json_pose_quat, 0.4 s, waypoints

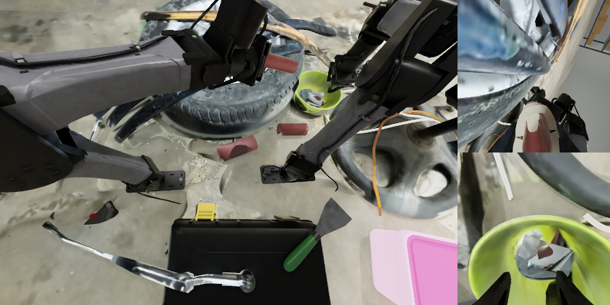R 331 -449 100, 7 -12 -99, -98 18 -9, 50. L 283 -126 259, 58 -65 -49, 50 -18 84, 36. Camera -77 6 568, 30 -6 -95, -7 -100 4
{"right": {"position": [0.331, -0.449, 0.100], "rotation": [0.011, 0.637, -0.768, 0.068], "gripper": 0.050}, "left": {"position": [0.283, -0.126, 0.259], "rotation": [0.492, 0.761, 0.407, 0.117], "gripper": 0.036}}

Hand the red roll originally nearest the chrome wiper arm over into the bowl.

{"right": {"position": [0.314, -0.407, 0.173], "rotation": [-0.034, 0.647, -0.758, 0.071], "gripper": 0.067}, "left": {"position": [0.292, -0.131, 0.270], "rotation": [0.510, 0.747, 0.400, 0.149], "gripper": 0.035}}
